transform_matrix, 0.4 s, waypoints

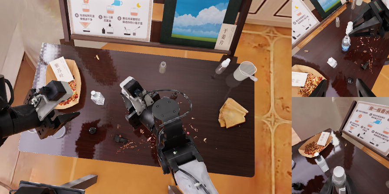R 335 22 155, 58 71 -39, 77 -64 -3, 20. L 269 153 207, 46 -57 -68, -77 -64 1, 50. Camera 179 -53 760, 24 3 -97, 14 -99 0
right matrix: 0.273 0.765 0.583 0.335 0.278 -0.643 0.714 0.022 0.921 -0.033 -0.389 0.155; gripper: 0.020
left matrix: 0.441 -0.771 0.460 0.269 -0.518 -0.637 -0.571 0.153 0.733 0.013 -0.680 0.207; gripper: 0.050

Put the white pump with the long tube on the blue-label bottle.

right matrix: 0.220 0.753 0.620 0.341 0.249 -0.658 0.711 0.017 0.943 -0.002 -0.332 0.149; gripper: 0.014
left gripper: 0.049
